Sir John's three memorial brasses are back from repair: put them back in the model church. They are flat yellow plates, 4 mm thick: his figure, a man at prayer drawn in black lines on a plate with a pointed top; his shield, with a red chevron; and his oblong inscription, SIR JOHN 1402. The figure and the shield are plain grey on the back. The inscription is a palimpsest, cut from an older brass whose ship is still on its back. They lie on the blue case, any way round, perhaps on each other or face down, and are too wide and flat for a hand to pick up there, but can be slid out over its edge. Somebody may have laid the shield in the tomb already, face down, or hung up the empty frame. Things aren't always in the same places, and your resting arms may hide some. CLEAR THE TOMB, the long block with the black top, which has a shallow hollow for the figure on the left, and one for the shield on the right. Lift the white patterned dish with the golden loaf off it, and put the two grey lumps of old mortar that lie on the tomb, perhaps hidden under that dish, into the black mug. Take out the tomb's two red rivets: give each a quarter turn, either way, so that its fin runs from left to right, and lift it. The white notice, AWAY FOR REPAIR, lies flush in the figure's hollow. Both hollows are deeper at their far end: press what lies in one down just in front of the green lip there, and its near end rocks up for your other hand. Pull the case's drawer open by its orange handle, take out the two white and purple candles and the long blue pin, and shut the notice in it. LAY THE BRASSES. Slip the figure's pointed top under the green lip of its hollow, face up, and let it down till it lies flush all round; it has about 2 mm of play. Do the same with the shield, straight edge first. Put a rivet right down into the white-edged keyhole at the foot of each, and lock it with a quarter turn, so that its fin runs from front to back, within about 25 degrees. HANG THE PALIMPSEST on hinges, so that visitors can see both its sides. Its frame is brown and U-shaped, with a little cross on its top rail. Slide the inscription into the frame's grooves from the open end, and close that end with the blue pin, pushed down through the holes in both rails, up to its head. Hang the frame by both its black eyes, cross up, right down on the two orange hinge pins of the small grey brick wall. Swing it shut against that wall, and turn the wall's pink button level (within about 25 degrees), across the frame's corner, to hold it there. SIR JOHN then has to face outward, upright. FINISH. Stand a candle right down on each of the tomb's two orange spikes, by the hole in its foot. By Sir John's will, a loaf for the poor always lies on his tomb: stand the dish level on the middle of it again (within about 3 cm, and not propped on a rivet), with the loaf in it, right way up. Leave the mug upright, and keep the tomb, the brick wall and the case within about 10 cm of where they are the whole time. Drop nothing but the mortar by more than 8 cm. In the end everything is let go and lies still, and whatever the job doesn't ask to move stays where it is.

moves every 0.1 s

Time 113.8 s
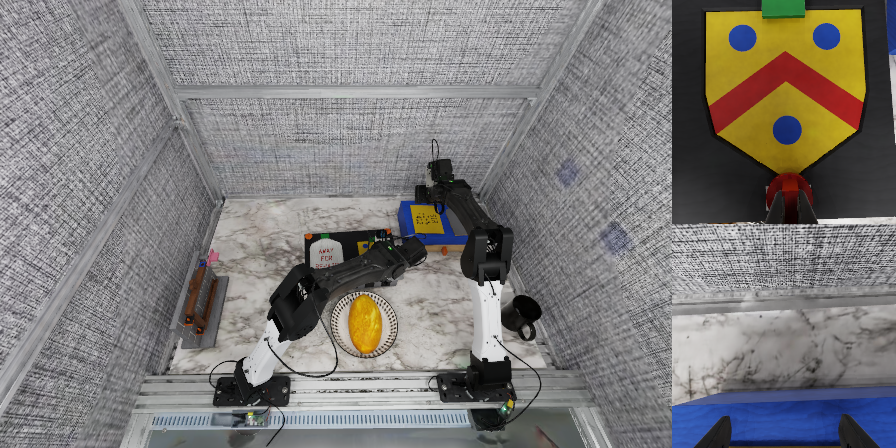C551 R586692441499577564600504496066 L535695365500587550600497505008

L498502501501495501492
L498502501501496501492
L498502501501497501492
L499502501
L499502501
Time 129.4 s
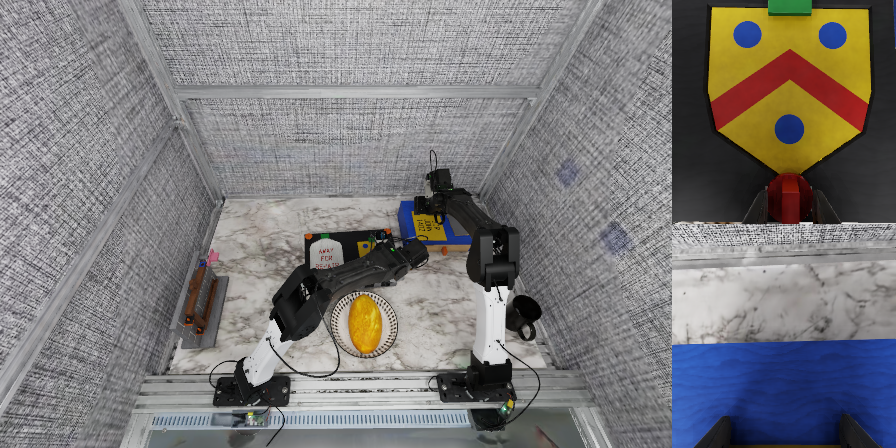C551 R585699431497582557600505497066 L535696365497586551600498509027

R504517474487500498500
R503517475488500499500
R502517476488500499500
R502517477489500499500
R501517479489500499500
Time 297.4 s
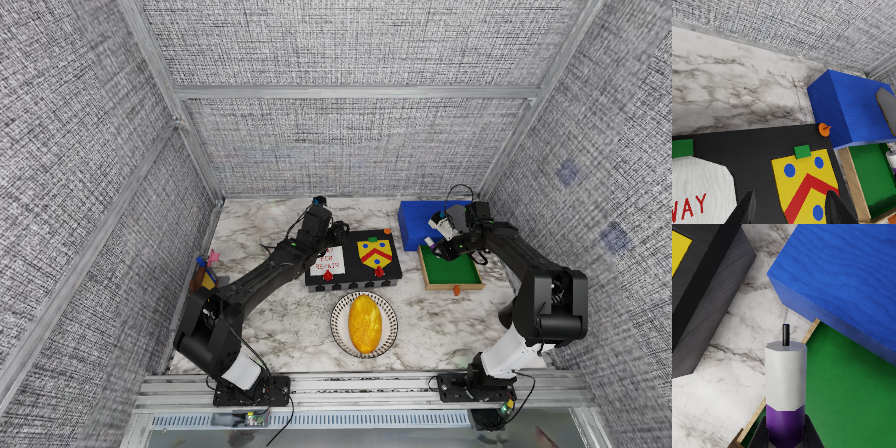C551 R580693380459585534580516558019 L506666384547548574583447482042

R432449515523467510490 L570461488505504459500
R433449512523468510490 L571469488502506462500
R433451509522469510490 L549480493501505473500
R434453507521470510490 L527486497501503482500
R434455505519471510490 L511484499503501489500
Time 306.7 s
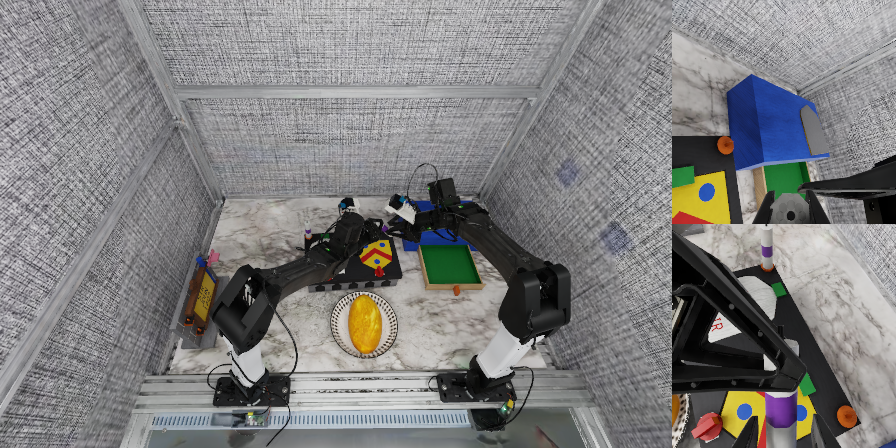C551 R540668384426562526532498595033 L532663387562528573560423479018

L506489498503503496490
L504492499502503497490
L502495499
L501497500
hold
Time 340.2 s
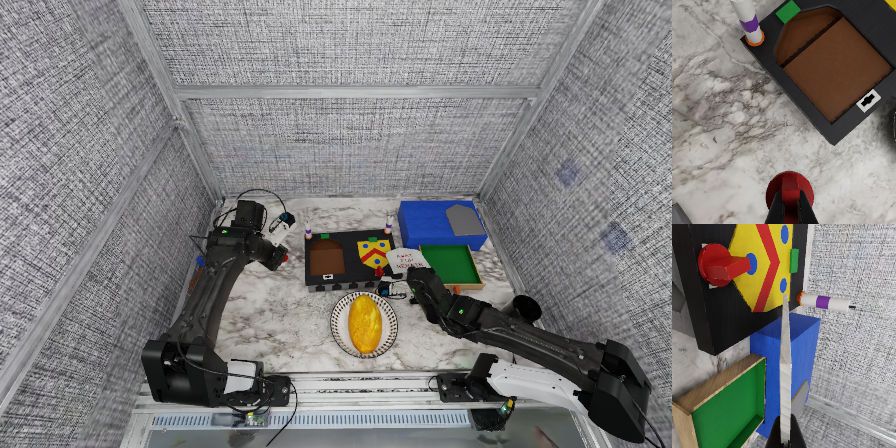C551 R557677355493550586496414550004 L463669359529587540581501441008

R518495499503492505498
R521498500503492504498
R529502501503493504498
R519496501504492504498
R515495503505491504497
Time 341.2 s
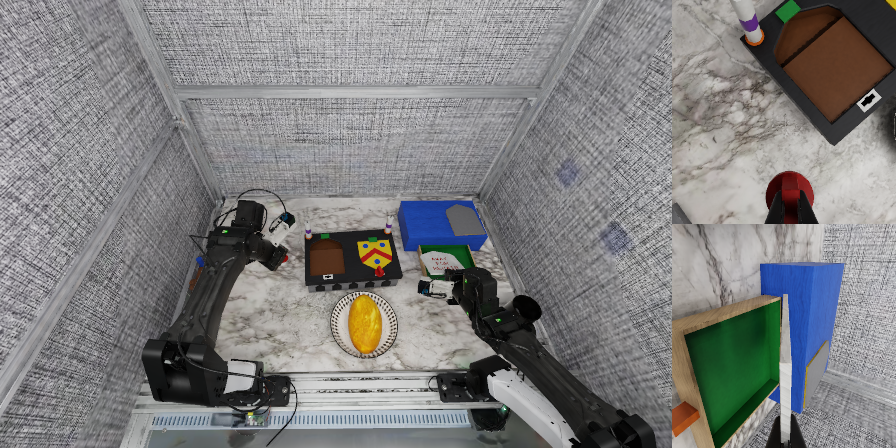C551 R586685357498552585501415552004 L463669359529587540581501441008

R520499511510493502498
R512495510510492501498
R505492512511491501498
R501491513511491501498
R502493512511492501498
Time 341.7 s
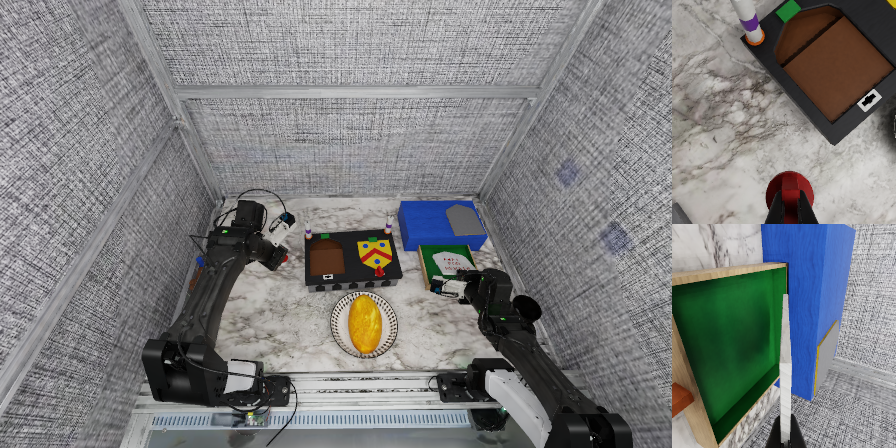C551 R597690360500552586504414552004 L463669359528587540581501441008

R503492511511493500498
R500488511511493500498
R498486510511493500498
R497485509511493500498
R497487508510493500498
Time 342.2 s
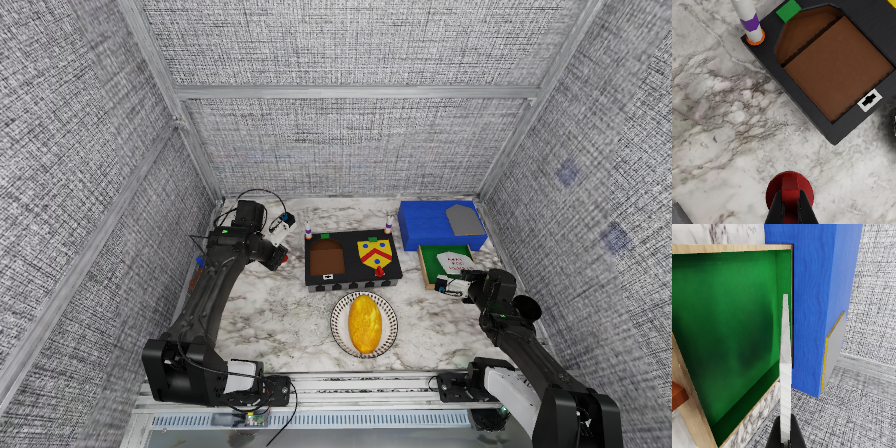C551 R601693362501551586505414551004 L463669359528587540581501441008

R497488508510494499498
R497488508509494499498
R495488506509494499498
R494486505509494499498
R492485505509493499498
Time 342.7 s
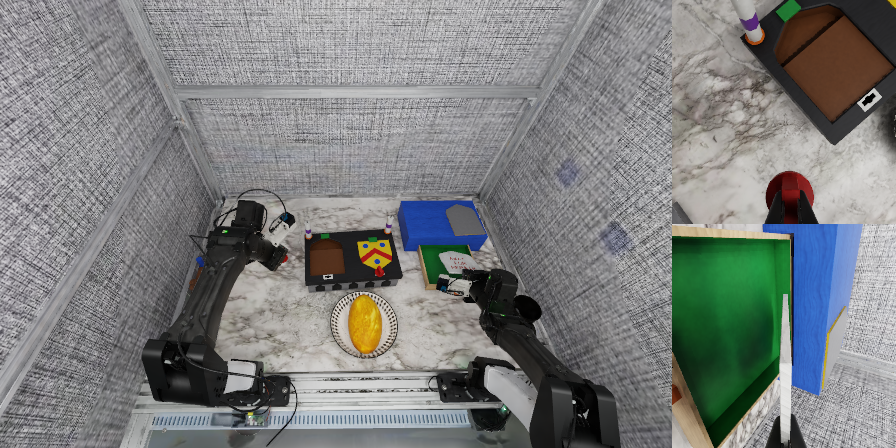C551 R603693363502550586505414550004 L463669359528587540581501441008

R491486504508493500498
R491487504508493500498
R491487504508493500498
R492487503507494500498
R495489503506496500498
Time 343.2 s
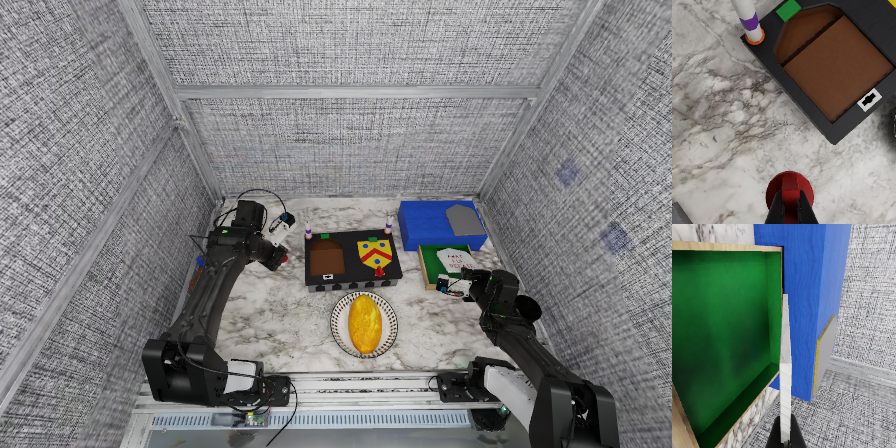C551 R601691363498546589503411546004 L463669359528587540581501441008

R497492502504498500498
R499497501
hold
R501502499
R501502499
R501502499
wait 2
R501512503
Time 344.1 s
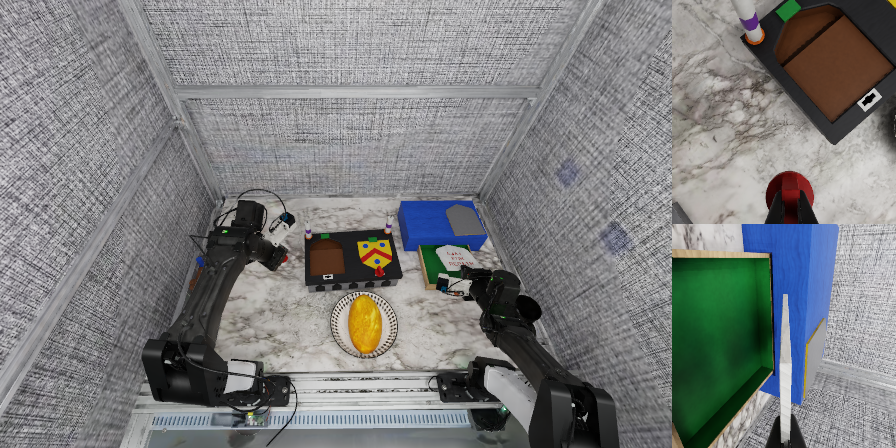C551 R600690364496543590503410543004 L463669359528587540581501441008

R501522507
R501520507
R501518508
R501507510505501499498
R502504512506501499498
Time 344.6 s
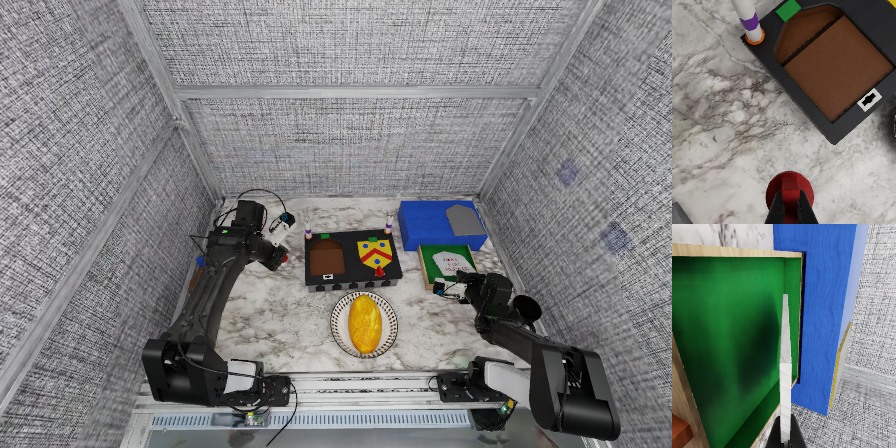C551 R600700365496547588503412547004 L463669359528587540581501441008

R502505511504501499498
R501502510505501499498
R501500510505501499498
R500500507504501499498
R500500506
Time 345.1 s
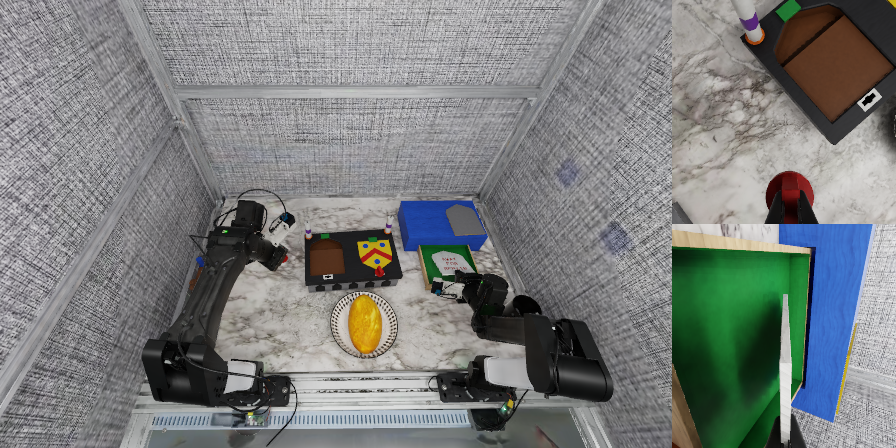C551 R601703367497545589503411545004 L463669359528587540581501441008

R500502506
R500506506
R499506504
R499503503
R499502501
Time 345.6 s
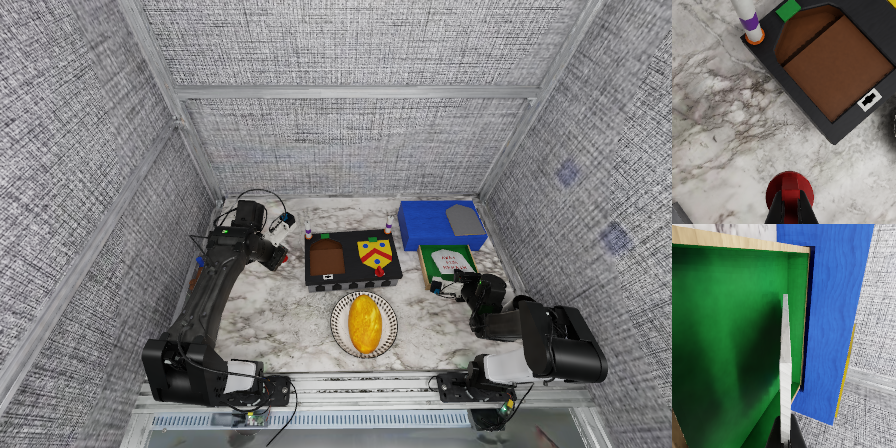C551 R601704369497543590502410543004 L463669359528587540581501441008

R499502501
R499502501
R499503500
R499503500
hold
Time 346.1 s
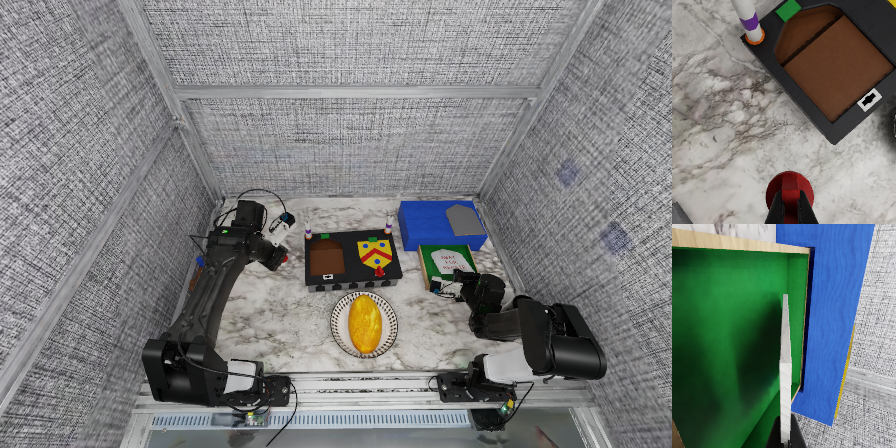C551 R601704369497543590502410543004 L463669359528587540581501441008

R500501500499501501520
R500501500499500501520
R500501500499500501514
hold
hold
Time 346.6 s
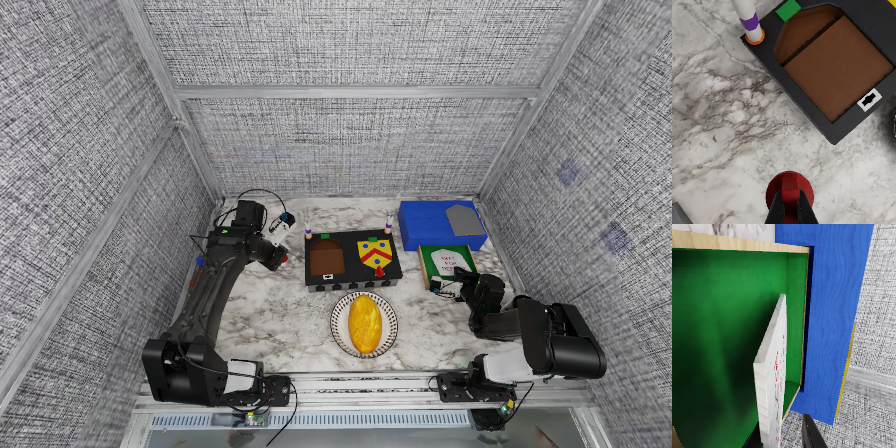C551 R601704369498543590503410543022 L463669359528587540581501441008

hold
hold
hold
hold
R500498501
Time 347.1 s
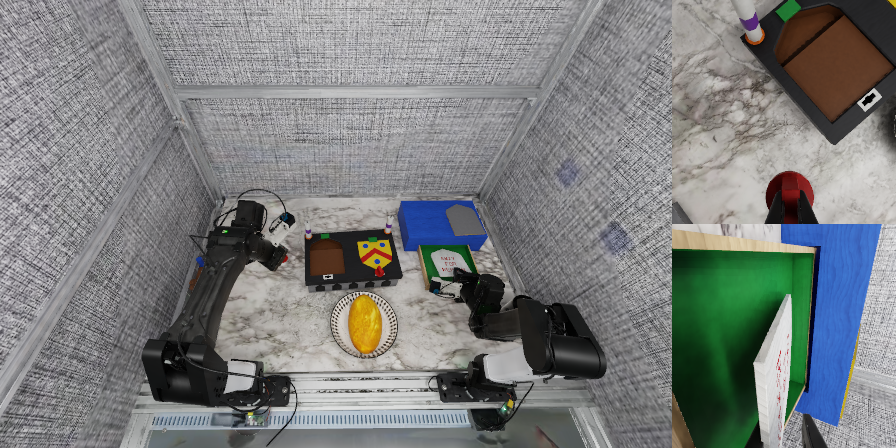C551 R601705369497545589503411545022 L463669359528587540581501441008

R500497501
R500497501
R499497501
R499497502
R500498501
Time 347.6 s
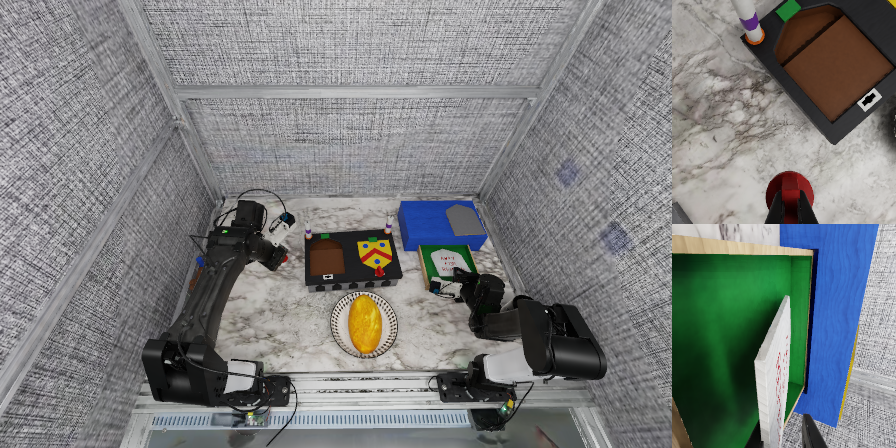C551 R600705369497544590503410544022 L463669359528587540581501441008

hold
hold
R500500499494500499500
R500500498488500499500
R501501497482500499500
R501510493477501499500
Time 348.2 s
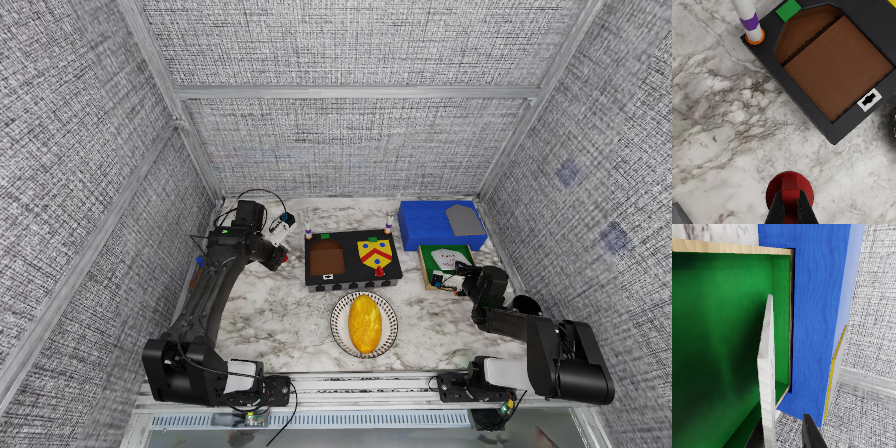C551 R601699372497547588503412547022 L463669359528587540581501441008

R500520486473501499500
R500524480472501499500
R501515476479501499500
R501506474485500498500
R501500473490500498500
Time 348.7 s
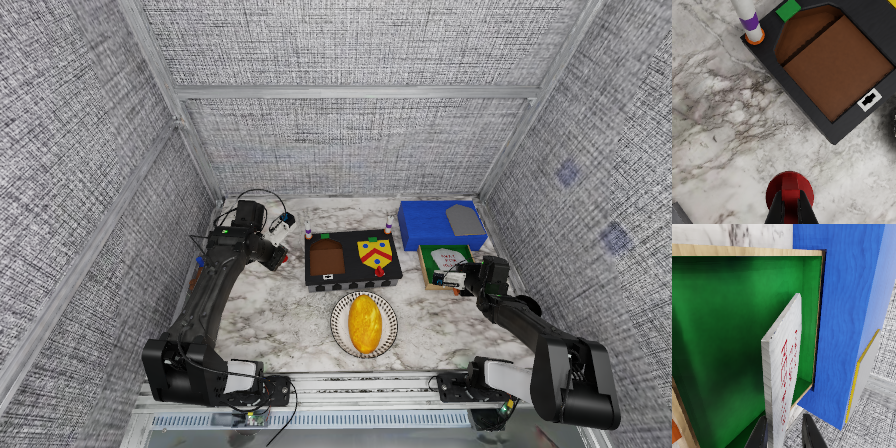C551 R600699367497564577503423564022 L463669359528587540581501441008

R501495475492500498500
R501499482493500498500
R502505488494500499500
R502510492494500499500
R502510494495500499500
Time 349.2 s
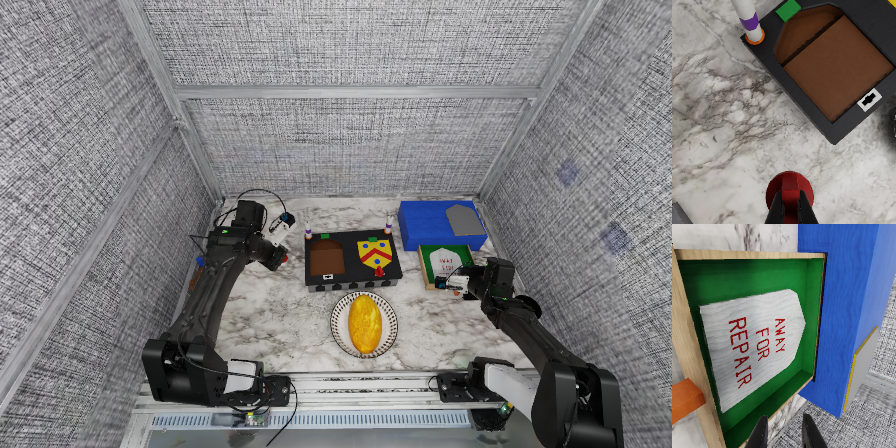C551 R600697363497566575503425566022 L463669359528587540581501441008

R502508496496500499500
R502507496496500499500
R502506497497500499500
R501505498
R501502500
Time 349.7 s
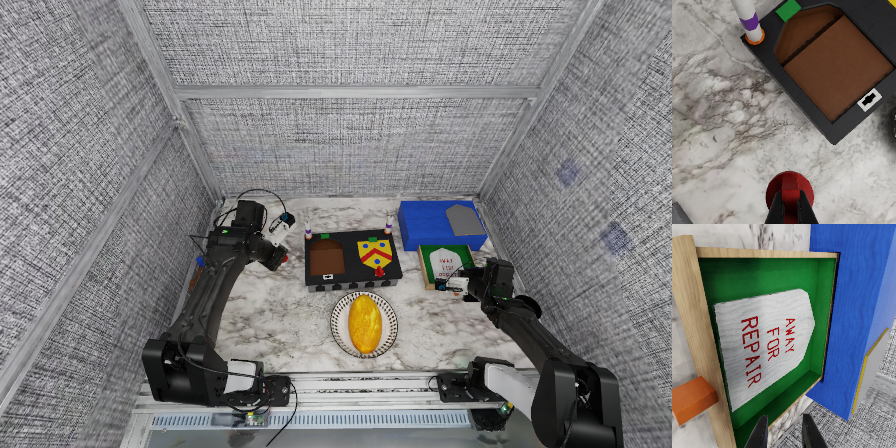C551 R600698362497568573502427568022 L463669359528587540581501441008

hold
hold
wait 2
R501498498500511511500
R501496495500521523500
R500496493499530533500
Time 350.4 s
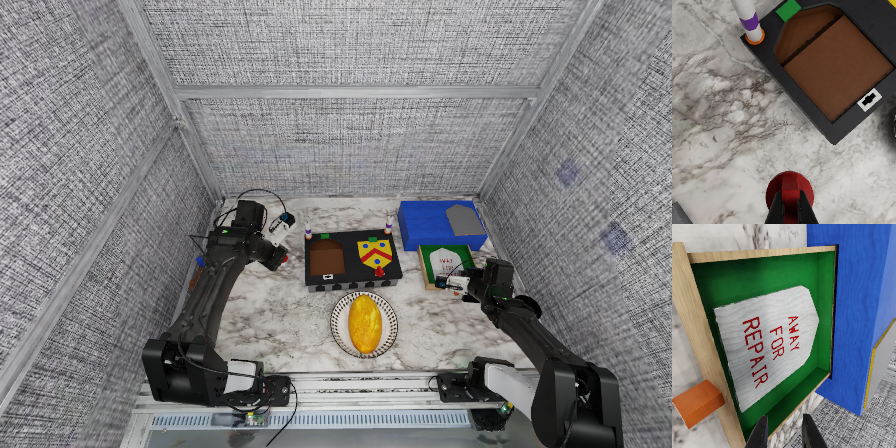C551 R601699361497569573516429568022 L463669359528587540581501441008

R500495492500534538500
R500500492499537541500
R500503491499538542500
R500508490499538543500
R500512488499539543500
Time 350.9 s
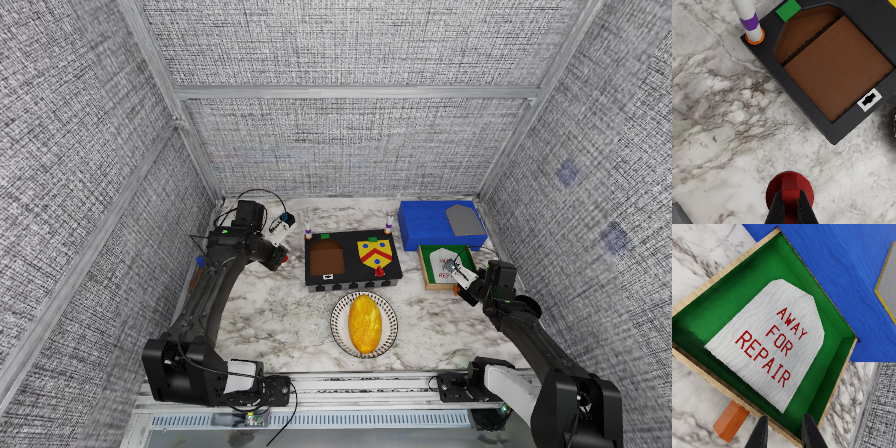C551 R602698359497569573571450550022 L463669359528587540581501441008

R499519486498539544500
R498523486498539544500
R499529488498537541500
R499533490499535537500
R499534499501525527500
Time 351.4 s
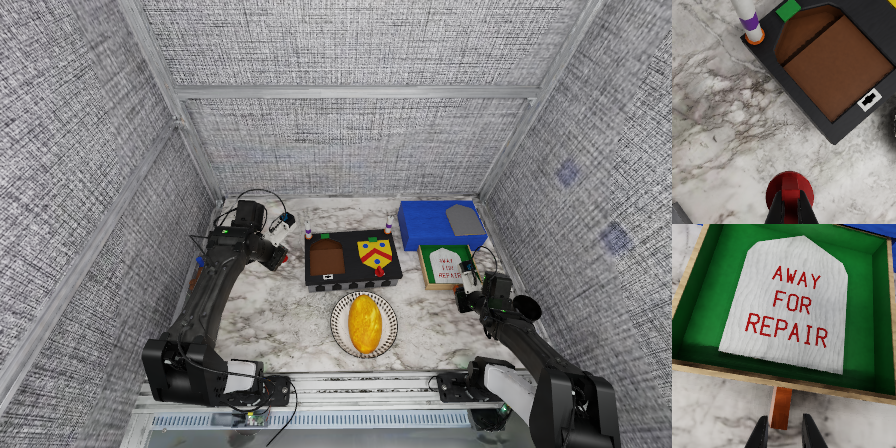C551 R602711352497573568599493512022 L463669359528587540581501441008

R498530508503516517500
R499514527506509509500
R499499542508505505500
R500487555511503502500
R500482560511502501500
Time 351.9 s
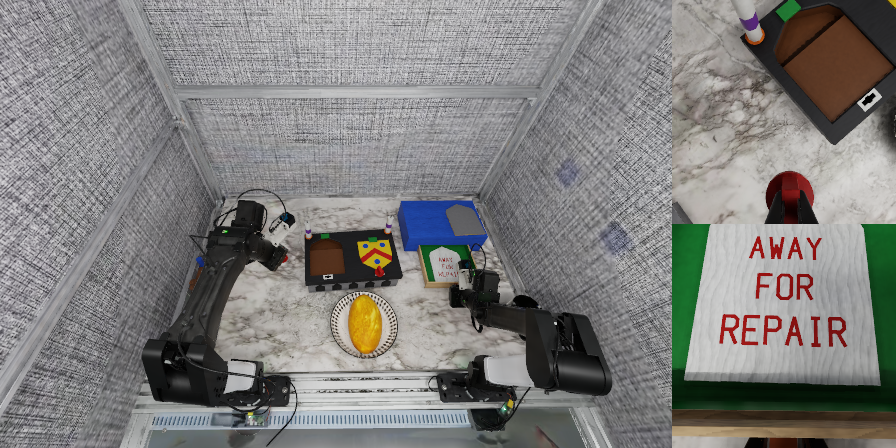C551 R602720360496576565600504501022 L463669359528587540581501441008

R500484558509501500500
R500484557509501500500
R499486556508501500500
R499489554507501500500
R498490552506501500500
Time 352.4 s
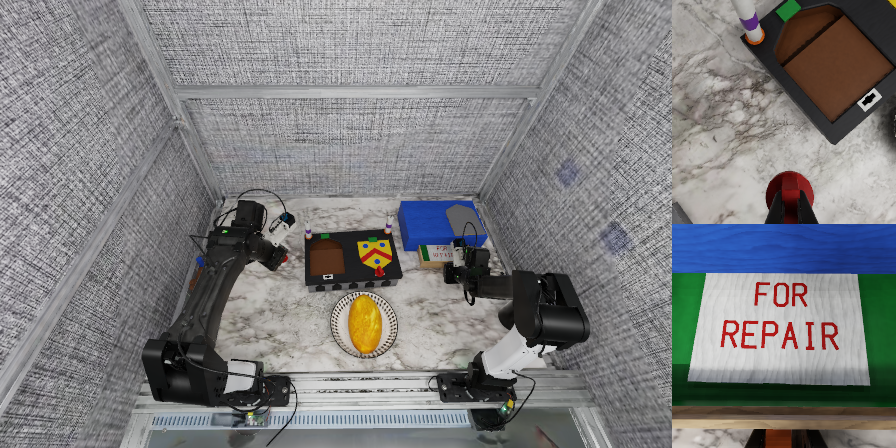C551 R602719380497574567600504501022 L463669359528587540581501441008

R498490552505501500500
R497492541504501501500
R497495529503500501500
R497499518
R496501516
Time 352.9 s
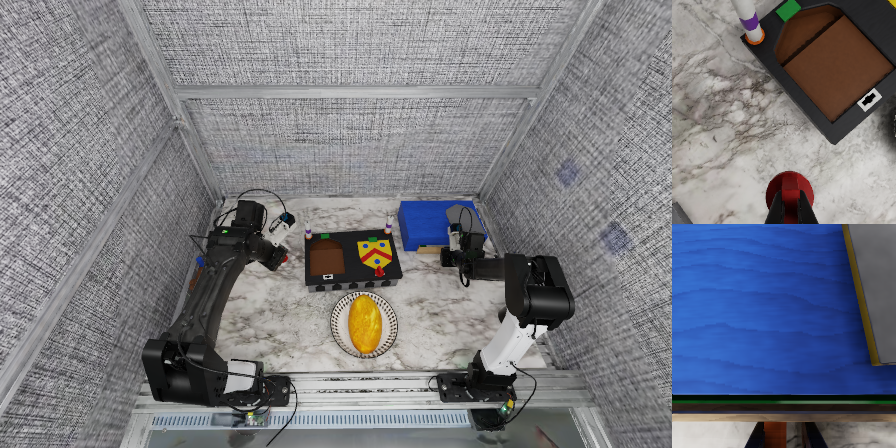C551 R603716394497571570600503501022 L463669359528587540581501441008

R496501512
R496501507
R496501503
R496500503
R496500503
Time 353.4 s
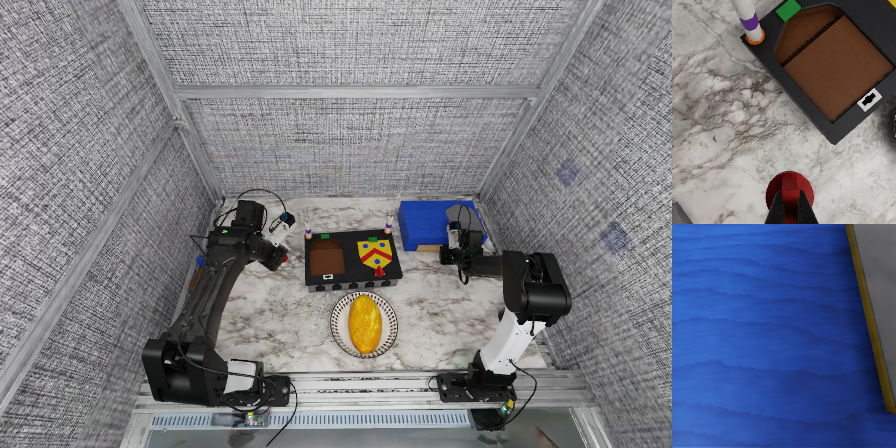C551 R602717396497572570600504501022 L463669359528587540581501441008

R497499503
R498498503
R498498503
R499497503
R499497503
R499497502
R499497502
R499497502
R499497502
R499497502
R499498502
R499497502
R499498502
R499497502
R499498502
R499498502
R499498502
R499498502
R499498502
R499498502
R499488492
R499478482
R500465475501500500512
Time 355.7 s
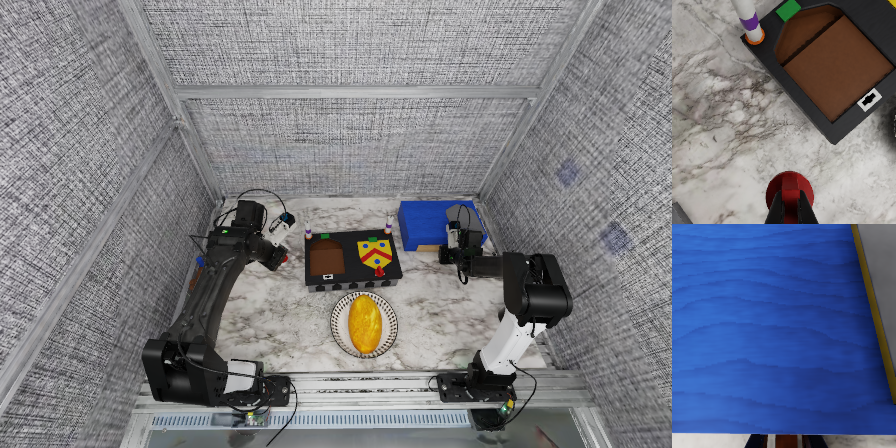C551 R601713396496569572600505502024 L463669359528587540581501441008

R504457469499502500512
R509456468493504500525
R511463466487505500519
R515469476483505500523
R518473485482505500513
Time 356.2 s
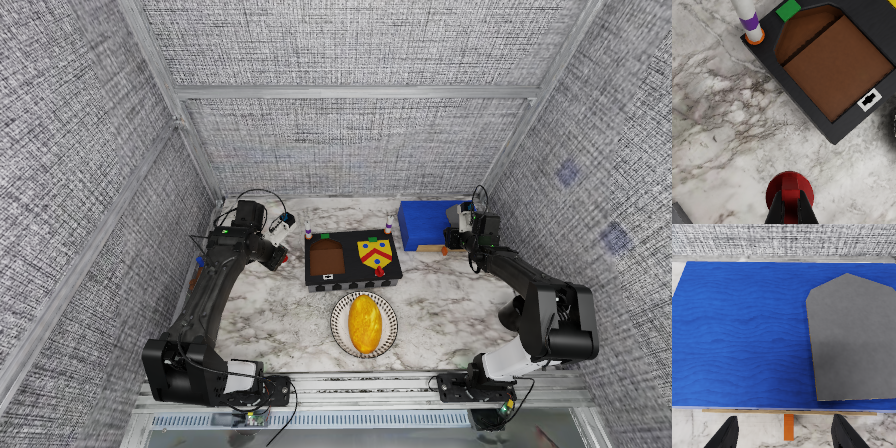C551 R601685396495561579600504503060 L463669359528587540581501441008

R522491496481505500509
R523509503480504500500
R522526507478503500500
R522533510478502501500
R522528513481501501500
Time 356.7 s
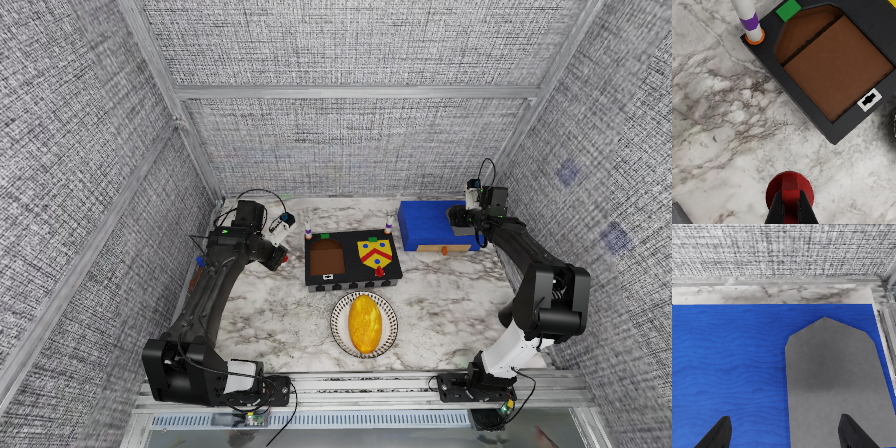C551 R606678410497565576600504501065 L463669359528587540581501441008

R523522516483501500500
R518521504484502500500
R517525504484502500500
R518530506484501501500
R521530513484501501500
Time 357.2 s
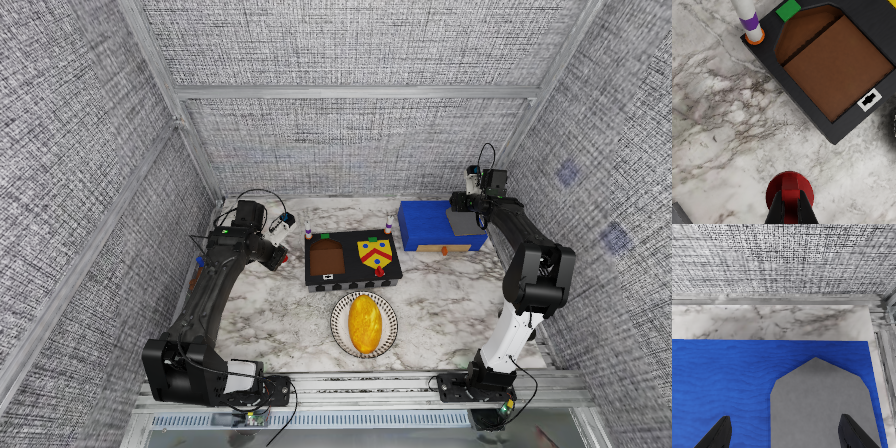C551 R610677424496566575600504502065 L463669359528587540581501441008

R523537514484502501500
R522540510484502500500
R519539507484502500500
R516535496484502501500
R515533493485502501500
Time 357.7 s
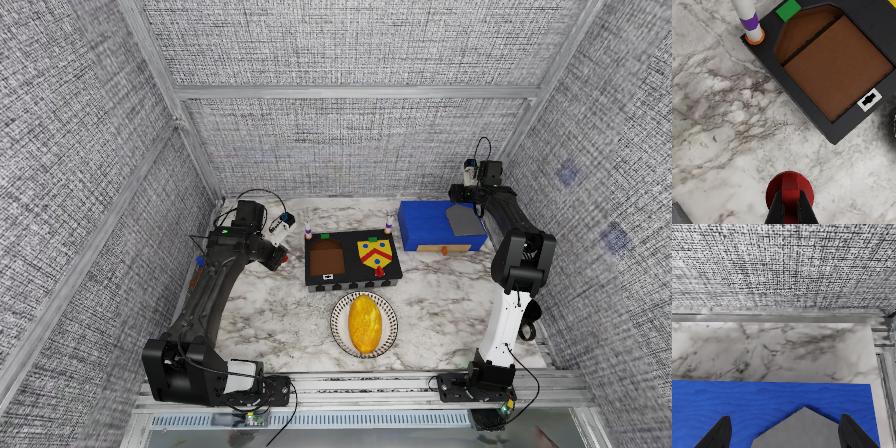C551 R613682437496568573600504503065 L463669359528587540581501441008

R515532490485502501500
R516531492486502501500
R515534490486502501500
R515534487485502501500
R514532486486502501500
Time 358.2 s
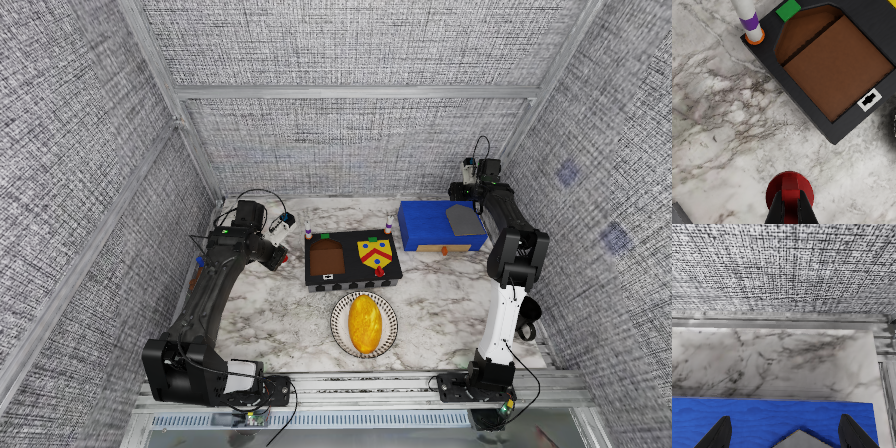C551 R615684442495569572600504503065 L463669359528587540581501441008

R514530487486502501500
R514530486486502501500
R514530486486503501500
R513531483486503501500
R513530481486503501500
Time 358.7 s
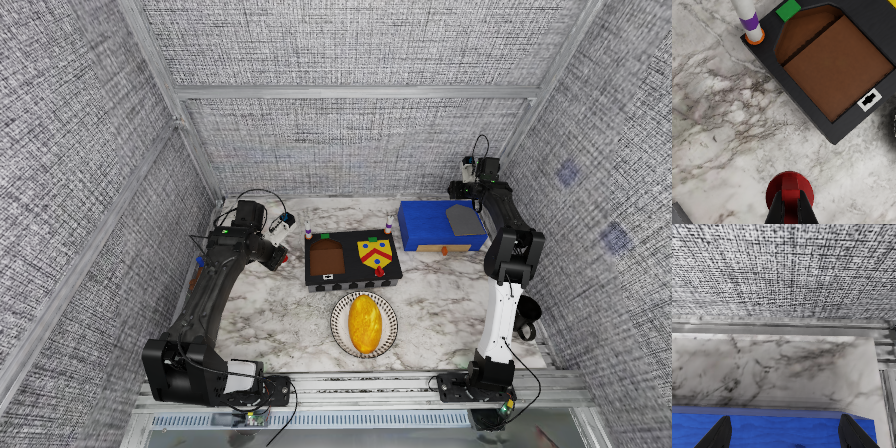C551 R616686444495569572600503504066 L463669359528587540581501441008

R512528479486503501500
R512527480486503501500
R512526479486503501500
R512527479487503501500
R511526480487503501500
